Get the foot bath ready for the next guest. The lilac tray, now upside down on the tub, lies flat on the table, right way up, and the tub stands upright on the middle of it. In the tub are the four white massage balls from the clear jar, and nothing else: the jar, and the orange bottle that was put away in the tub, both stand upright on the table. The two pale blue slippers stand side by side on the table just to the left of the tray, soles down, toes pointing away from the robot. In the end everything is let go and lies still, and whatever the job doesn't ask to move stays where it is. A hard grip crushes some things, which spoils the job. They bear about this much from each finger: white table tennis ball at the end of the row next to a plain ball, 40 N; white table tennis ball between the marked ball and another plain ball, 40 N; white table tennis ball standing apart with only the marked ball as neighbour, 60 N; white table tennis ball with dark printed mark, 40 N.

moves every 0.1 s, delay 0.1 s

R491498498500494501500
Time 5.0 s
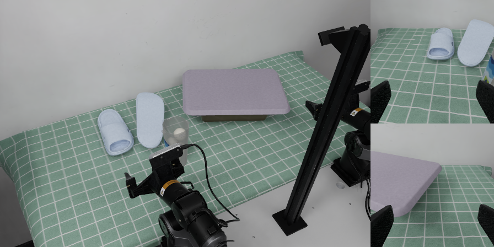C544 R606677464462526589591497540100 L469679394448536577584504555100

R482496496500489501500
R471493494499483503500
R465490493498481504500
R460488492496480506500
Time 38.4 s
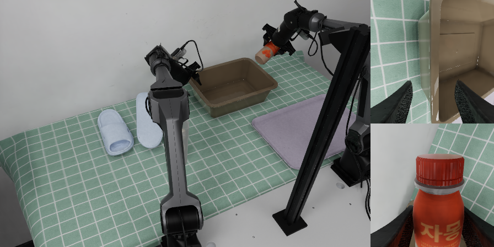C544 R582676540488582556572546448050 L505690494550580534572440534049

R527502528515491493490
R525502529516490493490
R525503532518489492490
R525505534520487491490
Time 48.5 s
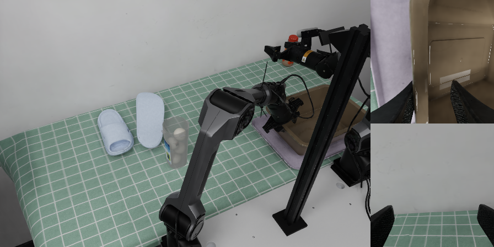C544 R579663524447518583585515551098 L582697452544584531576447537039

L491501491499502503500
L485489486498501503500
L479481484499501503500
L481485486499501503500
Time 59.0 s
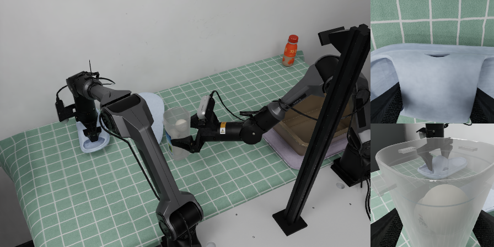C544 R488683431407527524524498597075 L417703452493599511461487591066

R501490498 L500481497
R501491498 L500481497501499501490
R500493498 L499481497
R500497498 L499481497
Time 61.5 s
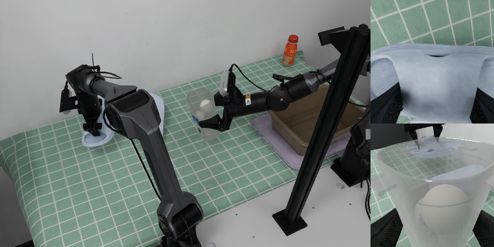C544 R511670440413545520515486598075 L425693449498598520492480598066

R541495514507495488490 L516500498504516501490
R542496514507495489490 L517500499504516502490
R542497515507496489490 L518500499504517502490
R542498515507497489490 L519499499504517502490
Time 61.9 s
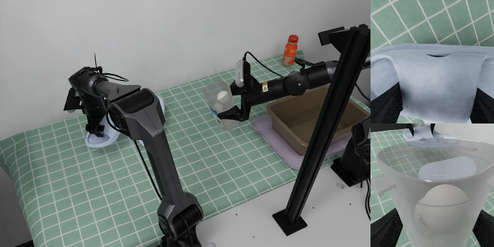C544 R525666445417552520509478597075 L430692447501597523508477597066

R542498515508497489490 L520499499504517502490
R529501509505498491490 L515501501503512501490
R529502510505498491490 L516501502502512501490
R534503512506499491490 L519502501502514502490
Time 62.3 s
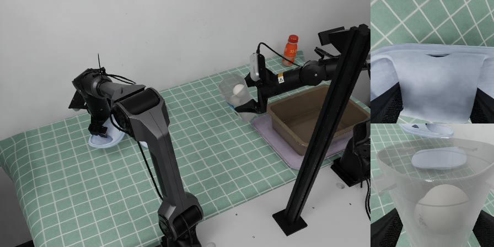C544 R536664449421557522505470595075 L435691446503597526522474594066

R541502515507500490490 L523501500503516502490
R529503509504500492490 L517502501503512501490
R529505509504500491490 L518502501502512501490
R534506511504501490490 L520502500502513502490
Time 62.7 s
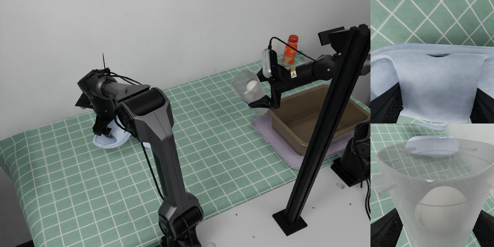C544 R547663453425561527504464593075 L440690445505596527536473590066

R541506514505501488490 L524502499502516502490
R530506509504501491490 L518502501502512501490
R530508509503501490490 L518503501501512501490
R535510511503502489490 L521503500501513502490
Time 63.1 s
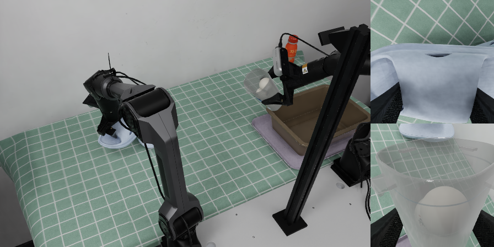C544 R557663457431565532503459591075 L445690444507596527548473583066

R542511513504503487490 L526503499501516502490
R530509508502502490490 L519503500501512501490
R530512508501502490490 L519504500501512501490
R534514509501503489490 L522504499501513501490
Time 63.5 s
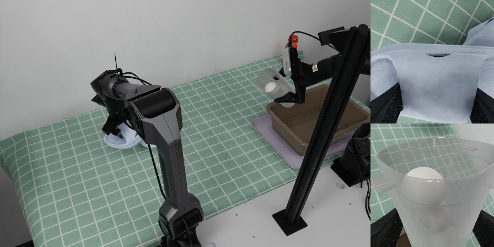C544 R568665461439570537502454589075 L451690443509596526559474576066

R541516511501504487490 L526505498500516502490
R529513506499503490490 L520504499500512501490
R528516506498503490490 L520504499500512501490
R532519508498503489490 L521505498500513501490
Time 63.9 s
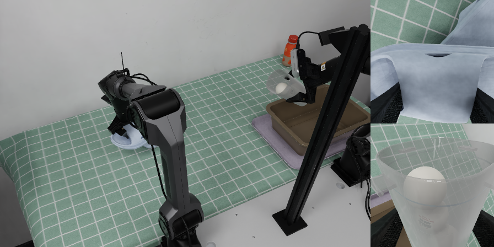C544 R579668465448575542502453588075 L457690442511596525570475567066

R538523510498504487490 L526506497499516501490
R527518505498502490490 L520505498500512501490
R525519504496502491490 L519505498499512501490
R528523507495503491490 L521505497499514501490
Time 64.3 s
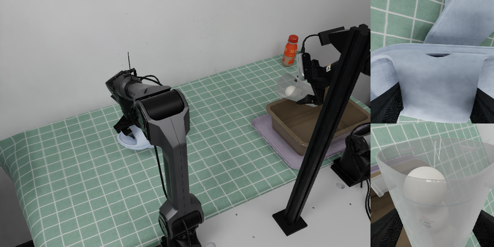C544 R589674469459580544501452588075 L463690441513596523578476557066

R534528509494503489490 L525506496498516501490
R523522504495502492490 L519506495498513501490
R522525502493502493490 L519506495498513501490
R525529504493503493490 L520507494498514501490
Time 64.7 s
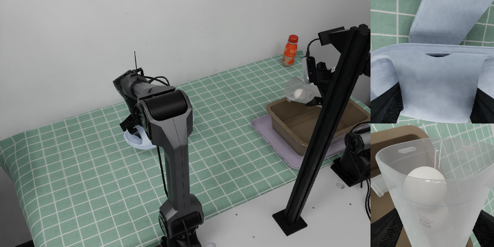C544 R598679472468584545500453588075 L469690441514597522585477547066

R530534506492503491490 L524507493497517501490
R520525504494502494490 L518506494497513501490
R520525503495502491490 L520506493497515501490
R523531502494503487490 L523507493497517502490
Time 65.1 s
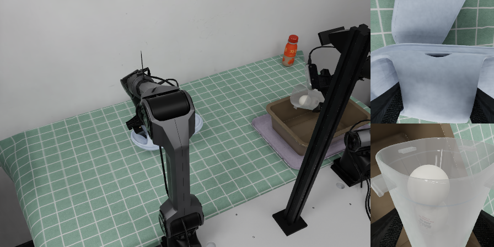C544 R606688473477588541499458591075 L474691441516597518591479534066

R523529501494503487490 L522507493497516501490
R516522500496502486490 L525508492497519502490
R510517498498501484490 L528508492497522502490
R507513499500501482490 L531508491497525502490
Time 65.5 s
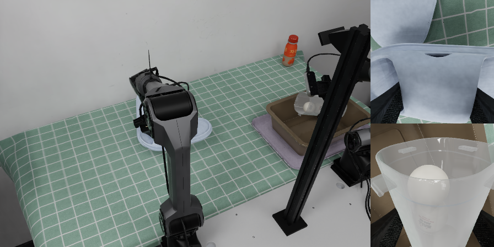C544 R611695474492592539495461592075 L482692440517598514597481517066

R508513499501501480490 L531508491497526502490
R508513499501502478490 L530508491497526502490
R510514498501502476490 L530508492497526503490
R511508498502503474490 L529508492497526503490
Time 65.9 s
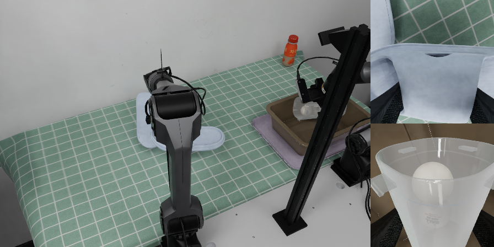C544 R611698475510590542485459590075 L491693438517598508598484490066

R511502498503503473490 L528509492497526503490
R511495499503504472490 L528509493497526502490
R509490501504504472490 L527510494497526502490
R509487502505503474490 L527510495497526502490
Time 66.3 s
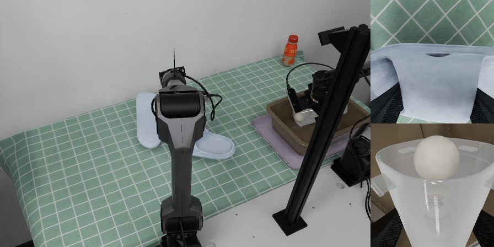C544 R612699474533583545475462589075 L500693437516599503592486464066

R510487502505503475490 L527511495497526503490
R516487503504502480490 L527511495497526503490
R521486504503502484490 L526511495497526503490
R523485505502502488490 L526512495497526502490
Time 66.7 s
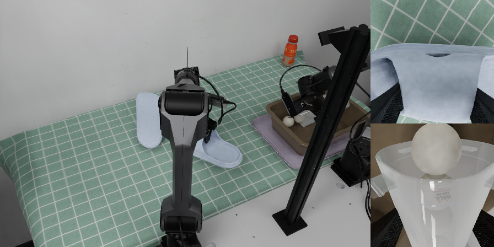C544 R614696474547574548469463588075 L509695436514599499579488440066

R525485504501502489490 L526513495497526502490
R525483503501501490490 L526515494497526502490
R525482502501501490490 L527517493497526503490
R522482501500500492490 L521528493496522502490
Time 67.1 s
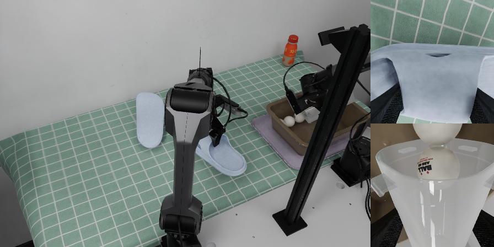C544 R618692475550571549467463587075 L517697436511599495560489421066

R520482501500499494490 L516538493496517502490
R516483500499498495490 L508538496497510501490
R514485499499498496490 L504534496498505501490
R512489499499499495490 L501524495498503501535
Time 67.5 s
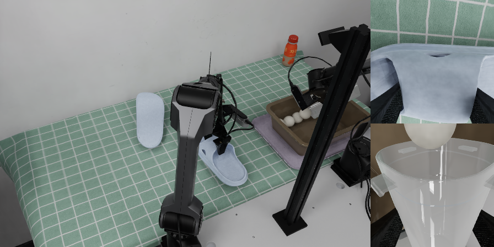C544 R620688476548571552464462585075 L521706435509599492550489414066

R511493499499501495490 L501516494497503501535
R510496498499502495490 L502511494497503501528
R510497498500503495490 L502510494497502501509
R509497498500503495490 L501505494497502501500
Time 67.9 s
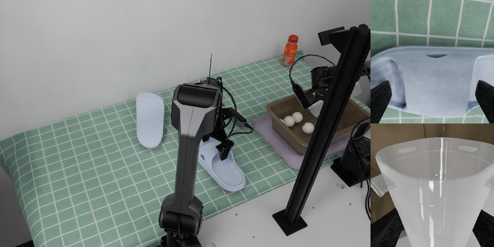C544 R621687476547571552462463585075 L521707435509599492550489414099

R509497498500503495490 L501500495497502501500
R508498498499502496490 L500490496
R505499499500501497490 L499484497
R503500500 L499485497
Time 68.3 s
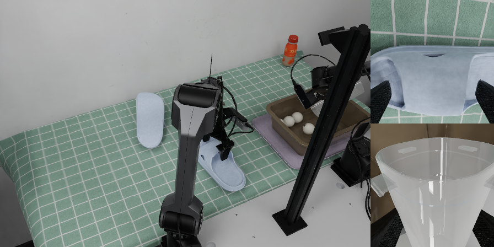C544 R623686476550570551463464586075 L521706435508599490549487414099

L499485498
L499487498
L499487499
L499489499500500500500
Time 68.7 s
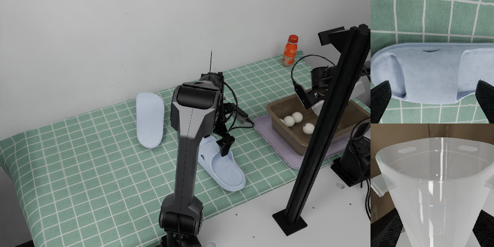C544 R623686476551569551463464586075 L521701435508599490548487413099

L499490499
L499490498
L499490499
L499491499
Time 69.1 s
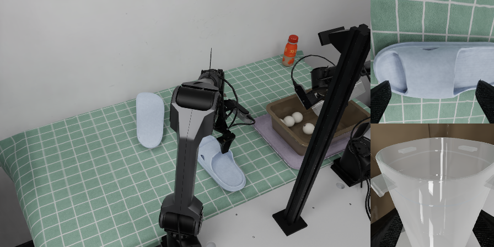C544 R623686476551569551463464586075 L521698435509599490547487413099

L498495499
L498497498
L498499499
L498499499
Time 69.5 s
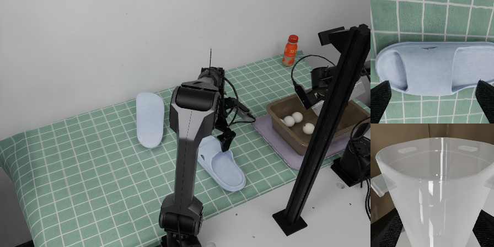C544 R623686476551569551463464586075 L521697435509599490547487413099

L498499499
L498499499
hold
hold
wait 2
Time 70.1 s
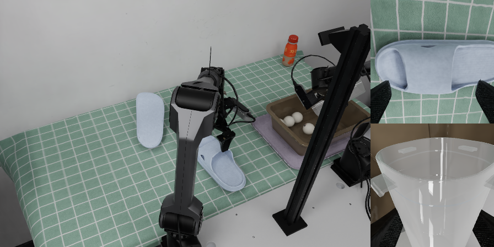C544 R623686476551569551463464586075 L521696434508599490548487413099

hold
R491495504502501506490 L493496501505495500500
R483490508504501512490 L486491501508491501500
R473485514506500519490 L478489502513486501500
R466482517507500524490 L474490504515484502500
R461481519507499526490 L472493505517483502500
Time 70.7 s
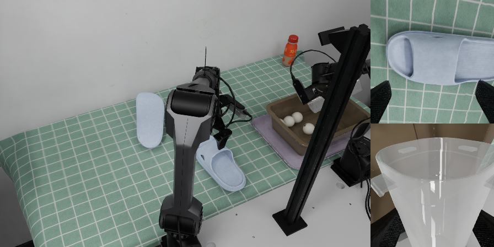C544 R618683479542573554469455584075 L515692434508600502559497419099

R458481520507499527490 L472495505518483502500
R456482521507498526490 L472497506518483502500
R455482521507498526490 L473498507518484502500
R466486516505499520490 L481500506513489501500
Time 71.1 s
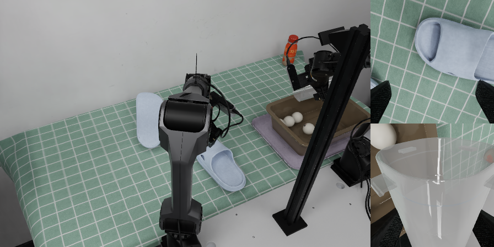C544 R606678485523577559481444580075 L506690435502597523573514433099

R465488517505499520490 L482501506513490501500
R462489520504499521490 L480502507515489501500
R465490518504498519490 L483502506513491500500
R462491520504498521490 L483503507514491500500
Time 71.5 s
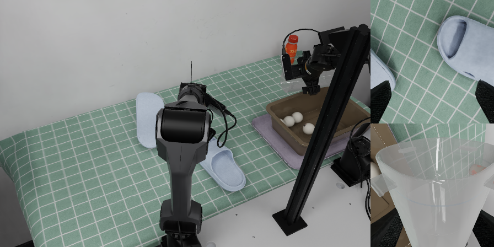C544 R597676489510578562489439578075 L500690437498594535579522443099

R459492522504499522490 L482503507515490499500
R463491521504499520490 L484503506514491499500
R461492523504499521490 L483504507515491498500
R459492525503499523490 L482505507516490497500
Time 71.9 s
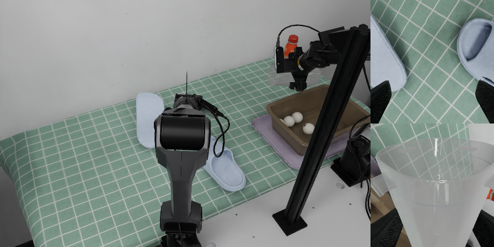C544 R586676496495576564501436577075 L494691438494587549585530457099

R463493522503499521490 L485505506514491497500
R461493524503500522490 L484505506515491496500
R459493526503500524490 L483506506516490495500
R465492523503500521490 L486506505514492495500
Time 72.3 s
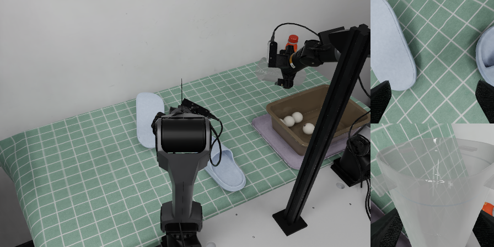C544 R576678502481574565513437576075 L488693439490579561590533472099

R464492524502500522490 L485507505514491493500
R462493527502500524490 L482510505515490491500
R469491523502500521490 L486510503512492492500
R468491523502500523490 L486511503512493491500
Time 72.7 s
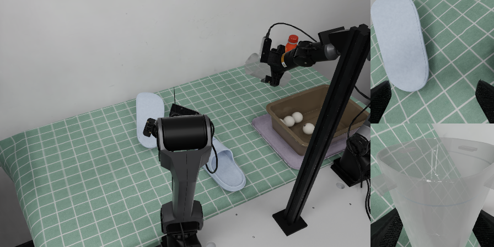C544 R566680509467570564525441577075 L481695440488569571595529488099

R466490526502500525490 L482513504514491489500
R463491529500500529490 L477514505515490487500
R462490529500500530490 L477513506515491487500
R464488528499500530490 L479511507513493488500
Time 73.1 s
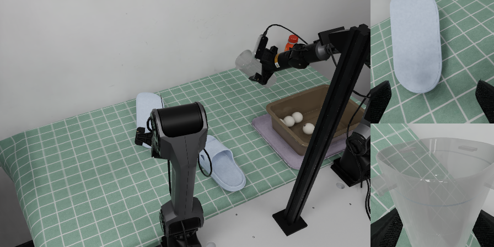C544 R557683516453562563540452578075 L473698442487559580598519503099

R466486527499499529490 L481510508512494489500
R469484525498498529490 L490507505507497492500
R471484523498497529490 L497504502504499495500
R473484520497495529490 L501502501
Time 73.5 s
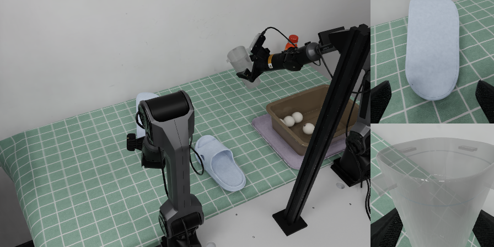C544 R548685523438551559551469580075 L468700444487553584599509510099

R475483519497495529490 L502502501
R478484517496494528490 L502502501
R479485515496494528490 L502502501
R484497512497494523490 L502502500
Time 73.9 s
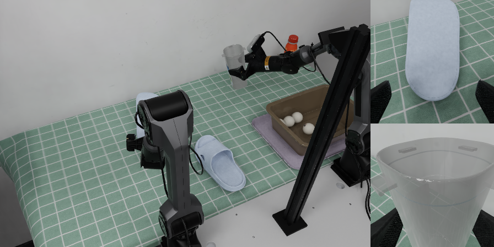C544 R542687528423538552553490585075 L469701444488552584599508510099

R488509509499495518490
R493510507502497512490
R496504507504499509490 L501501499
R498503505503500505525 L501502499
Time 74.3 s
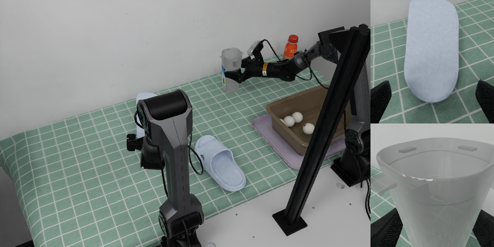C544 R539692529416527547549500587075 L469701444488552585599508509099

R500503505502501502525 L501502499
R501502504501501500520
R501494505
R505487502503501502500
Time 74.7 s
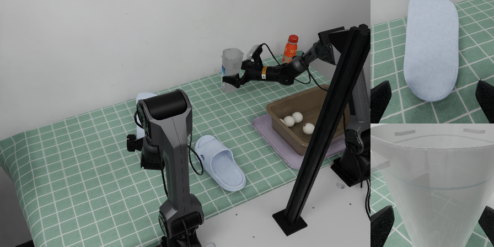C544 R539696529416529547549501587099 L469701444488552584599508509099

R510484499503501503500
R518481494502501503500
R523477490503501503500
R526475486503500503500
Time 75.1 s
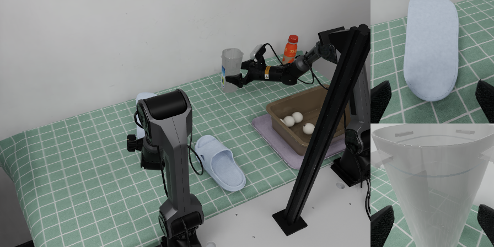C544 R544694527417529548551501586099 L469701444488552584599508509099

R525475485503499502500
R520478488503499502500
R513476492503499503500
R508474495502499503500
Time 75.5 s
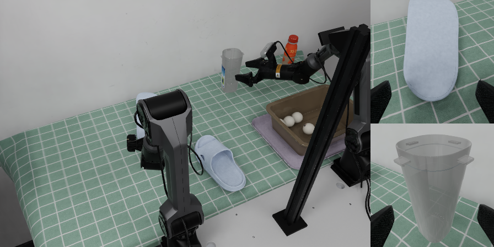C544 R551689523417529548550500586099 L469701444488552584599508509099

R506474496502500503500
R505476497502500503500
R505482498
R505485499
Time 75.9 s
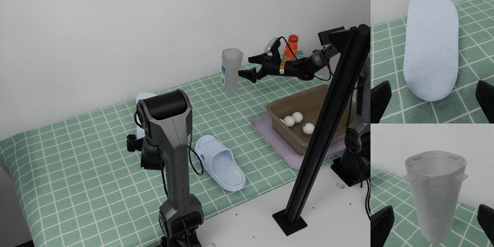C544 R552683522416527548550500587099 L469701444488552584599508509099

R505485499
R505485499
R505485499
R504489499
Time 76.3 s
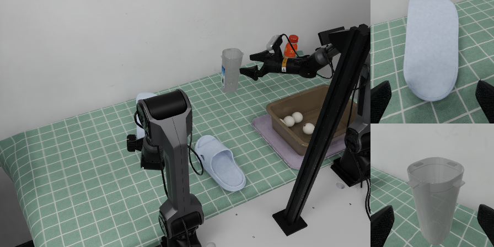C544 R553680521416526548549500587099 L469701444488552584599508509099

R503492500
R502493501
R502493501
R502493501
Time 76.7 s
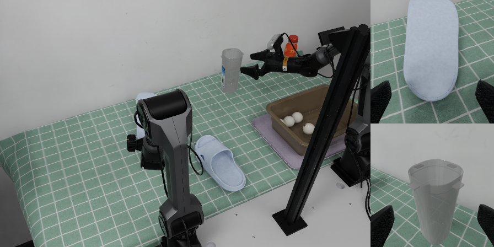C544 R553680521416527548549500587099 L469701444488552584599508509099

R502493501
R501494501
R501496500
R500498500
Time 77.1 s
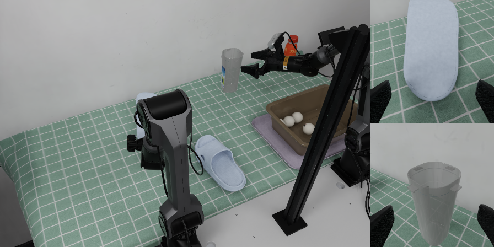C544 R554678521416526548550499587099 L469701444488552584599508509099

hold
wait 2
L498508506
L496517512
L495519521
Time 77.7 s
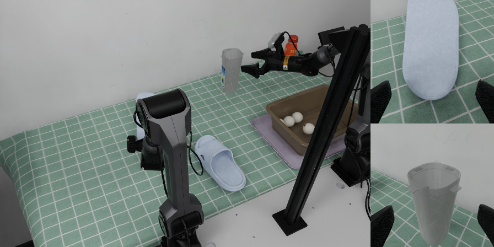C544 R554678521416526548550499587099 L469705444488554584599507509099

L494515529502499502500
L495508530503499502500
L495504528
L496501523
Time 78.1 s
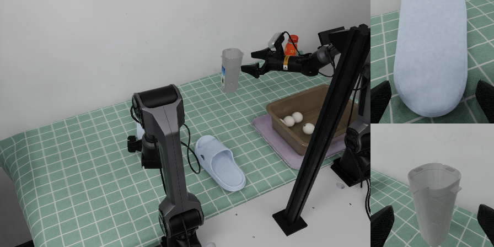C544 R554678521416525548550499587099 L467710452487553584599508510099

L497500521
L498500517
L499500514
L499500509
